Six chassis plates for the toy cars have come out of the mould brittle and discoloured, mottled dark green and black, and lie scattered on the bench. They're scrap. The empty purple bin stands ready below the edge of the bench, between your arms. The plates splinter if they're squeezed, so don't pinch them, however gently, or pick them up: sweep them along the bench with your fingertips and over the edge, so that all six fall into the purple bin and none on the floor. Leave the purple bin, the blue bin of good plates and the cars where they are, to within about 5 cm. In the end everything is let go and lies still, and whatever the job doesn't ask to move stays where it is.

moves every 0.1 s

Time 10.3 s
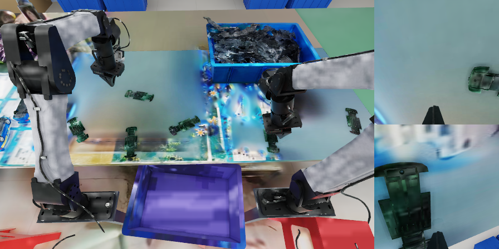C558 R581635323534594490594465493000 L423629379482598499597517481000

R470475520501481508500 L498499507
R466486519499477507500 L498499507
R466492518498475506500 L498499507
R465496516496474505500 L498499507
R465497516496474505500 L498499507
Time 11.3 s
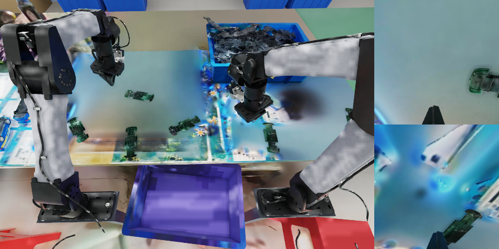C558 R557630336525597503583477551000 L423629380482598500597517481000

R459496519499473506500 L499500504
R458496518499472506500 L499500504
R458496517499472506500 L499500503
R457497517499472506500 L500500502
R457497516499472506500 L501500502
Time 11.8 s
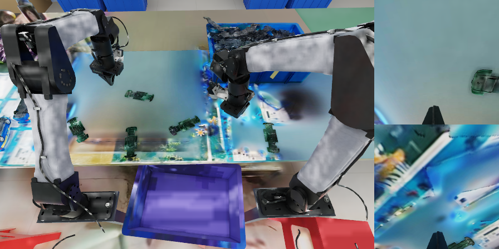C558 R544630342520598508562481576000 L422629380482598500597517482000

R456497515499472506500 L502500502
R456496514499472506500 L502500502
R455496513499472506500 L502500502
R455497511499472506500 L502500501
R456497509499472505500 L502500501
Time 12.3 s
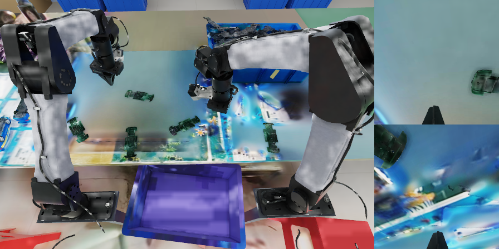C558 R530630346514598511534485593000 L422629380482598500597517482000

R456497508498472505500 L502500501
R456497507498472505500 L502500501
R457497505498472505500 L502500501
R459498502497471504500 L502500501
R458498501497471504500
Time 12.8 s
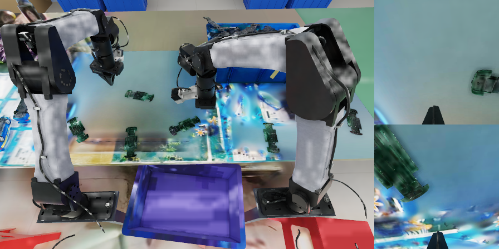C558 R516630350506599514502486599000 L422629380482598500597517482000

R458498501497471503500
R459498499497471503500
R461498498497473503500
R465498496497475503500
R470499495497479503500
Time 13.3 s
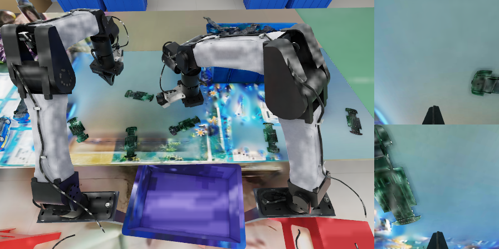C558 R502630353500599515472486595000 L422629380483598500597517482000

R475499495497483503500
R478499495497486502500
R480498495498489502500
R481498495498491502500
R483499494498492502500
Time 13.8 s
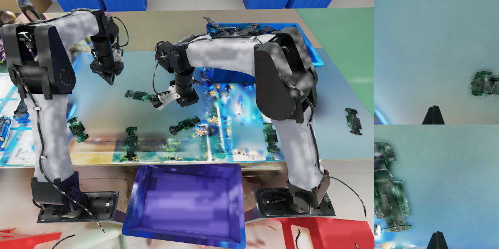C558 R497630353498599515459485590000 L422629381483598501597517482000

R483499495498493503500
R484500495498493503500
R484499495498494503500
R486499495498495503500
R487499495498496503500
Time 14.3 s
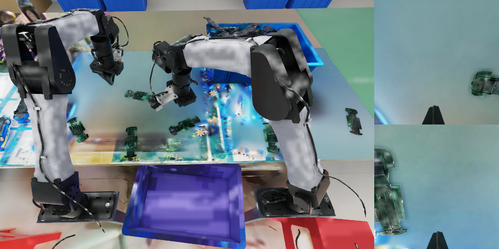C558 R495630354496599515455485588000 L422629381483598501597517482000

R489499494497497502500
R490499494497498502500
R490499494497498502500
R491499493497498502500
R491499493497498502500
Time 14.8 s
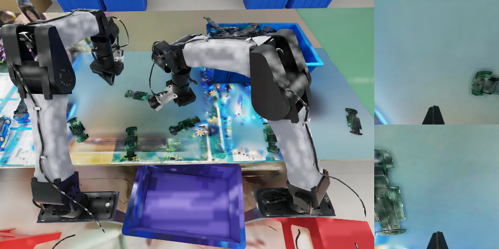C558 R494630354496599515454485588000 L422629381483598500597517482000

R491499493498498502500
R491499494498498502500
R491499494498498502500
R491499494498498502500
R491499494498498502500
R491499494498498502500
R492500495498498502500
R495500496
R498501498
hold
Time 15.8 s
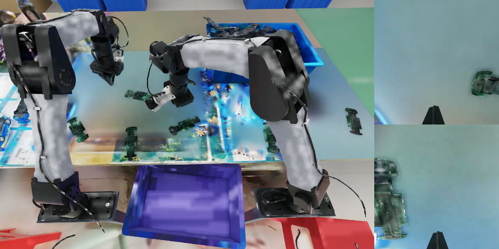C558 R492630352494599513453485587000 L422629381483598500597517482000

hold
R496496508506501505500 L504508506504499503500
R492492516513503509500 L508516512507498505500
R492497516520504513500 L510522512509497510500
R492494517526506516500 L512521514510497515500
R496488510524505514500 L513520509508498514500
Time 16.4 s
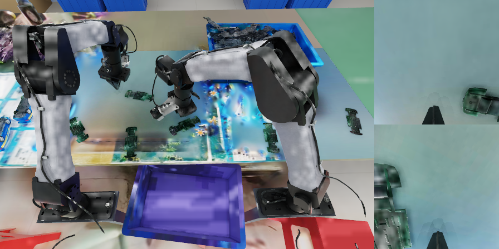C558 R494639350491598519454479586000 L427636381477597504596523483000

R496484507520504512500 L512519506505498511500
R498485505514504509500 L510521501502498507500
R502489502510504506500 L509523498500498504500
R504492500507504504500 L510523492497497504500
R508497494504504502500 L512522488495497504500
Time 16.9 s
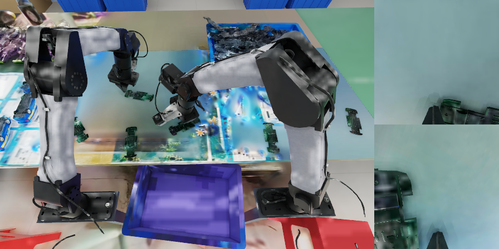C558 R495641348486595527455469584000 L433640381473596507595527483000

R512500489502504500500 L516516488496498504500
R515502485501504499500 L519512488496499504500
R519503480501505498500 L524512487495500503500
R523503477500506497500 L525510487495501503500
R526503473500510497500 L529510486495502503500
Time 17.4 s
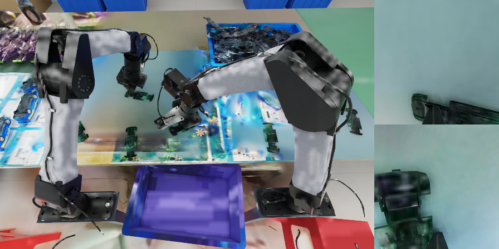C558 R497641343485594530457467584000 L441641379472596508594529482000

R528503472499514497500 L533510485495503503500
R531504465499519496500 L539510483495503503500
R534505460498522496500 L542510481494503502500
R531505467498519496500 L531510484494501502500
R533505465497520495500 L529510483494500502500
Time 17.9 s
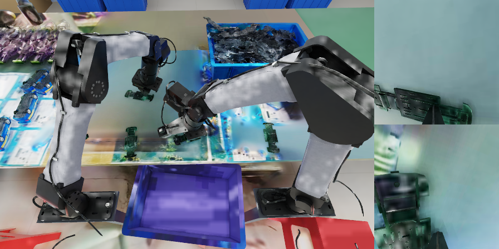C558 R502641333490594532471467590000 L456641375471595509592530475000

R535505462497521494500 L529510481494499502500
R535505462497519493500 L527510481495499502500
R534505456497521494500 L533510478495499501500
R533504453498524494500 L536510477495499501500
R530504462498520495500 L526510482495498501500
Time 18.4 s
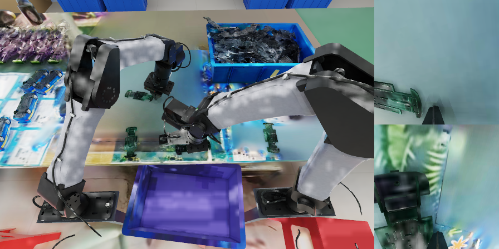C558 R506641320497594533489467594000 L469641371472596509592529473000

R529503460498521495500 L524509483495498502500
R528503459498524496500 L523509483495498502500
R522501452499527497500 L523508485496498503500
R517499450500528498500 L523508484497499504500
R517493455502525497500 L513502486497501506500
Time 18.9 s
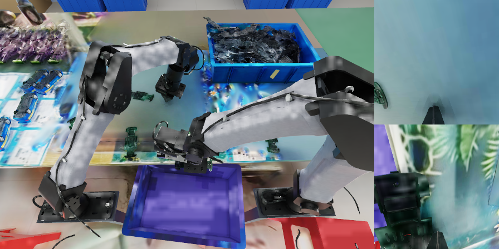C558 R508641303505594533509467594000 L479641367473596509592528472000

R516486462504522496500 L502495488497501509500
R517472479503520498500 L489484489494502510500
R516460495503519502500 L480475489492503512500
R527465506502521504500 L484467493492508508500
R536470510500523505500 L491463497492513505500
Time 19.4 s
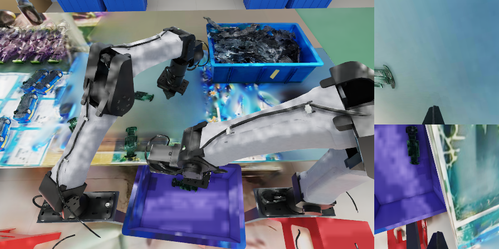C558 R512634295512595530526468591000 L481632366472596508590529467000

R535480510500520505500 L494470498493513503500
R542491508499521502500 L494475498492516503500
R545497506499521500500 L491482494489519504500
R547496508499523501500 L497485502492522501500
R546494510500524502500 L502487508495524499500
